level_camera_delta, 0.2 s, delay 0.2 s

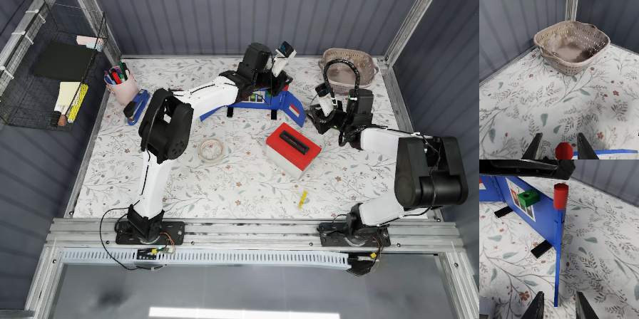R 224 727 572, -55 47 69, 77 -4 64, 25. L 144 669 664, 72 46 52, 58 0 -81, 28. Camera 840, -1 88 47, 100 1 0

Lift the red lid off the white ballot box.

R501461486484501497501 L440487486491486506499
